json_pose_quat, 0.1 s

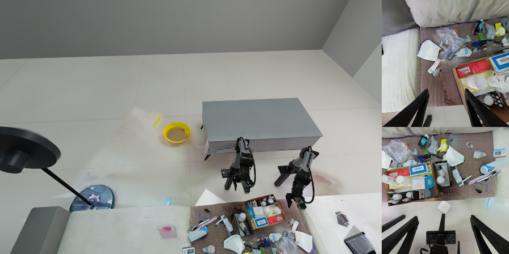R 273 -323 310, 47 0 -88, -2 -100 -1, 93. L 390 50 216, 59 -5 -80, -9 -100 -1, 64. Camera 758 -725 1601, -65 4 -76, 6 100 0
{"right": {"position": [0.273, -0.323, 0.310], "rotation": [0.004, -0.970, 0.009, -0.243], "gripper": 0.093}, "left": {"position": [0.390, 0.050, 0.216], "rotation": [0.012, 0.948, -0.046, 0.314], "gripper": 0.064}}

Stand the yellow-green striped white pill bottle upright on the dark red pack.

{"right": {"position": [0.272, -0.323, 0.310]}, "left": {"position": [0.393, 0.011, 0.220], "rotation": [0.014, 0.937, -0.039, 0.348]}}
